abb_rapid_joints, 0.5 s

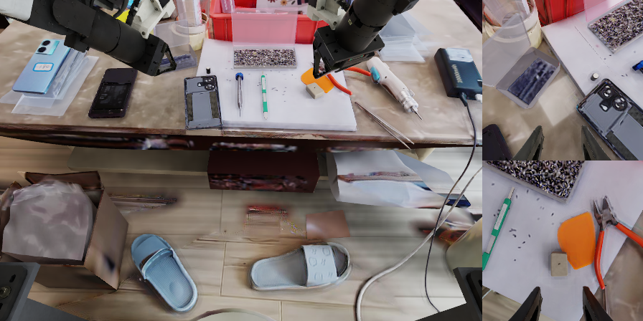R joints 35 112 86 -43 4 8, 380 -153 85, 33 16 -93, 43 -90 0, 41. L joints -28 107 64 -4 3 5, 423 166 71, 58 -37 -73, -55 -83 -2, 40. Camera -86 4 417, 60 1 -80, 1 -100 0
T_ROB_R: MoveAbsJ [34.5,111.9,86.1,-42.6,3.6,8.3], vmax, fine, tool0;
T_ROB_R: g_MoveTo 41.3;
T_ROB_L: MoveAbsJ [-27.9,107.2,64.5,-4.5,3.3,4.8], vmax, fine, tool0;
T_ROB_L: g_MoveTo 39.9;

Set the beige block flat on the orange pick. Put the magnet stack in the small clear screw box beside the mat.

T_ROB_R: MoveAbsJ [34.8,111.8,86.0,-43.1,3.6,8.5], vmax, fine, tool0;
T_ROB_R: g_MoveTo 41.7;
T_ROB_L: MoveAbsJ [-37.9,116.4,82.7,-18.5,-15.1,-18.6], vmax, fine, tool0;
T_ROB_L: g_MoveTo 30.8;
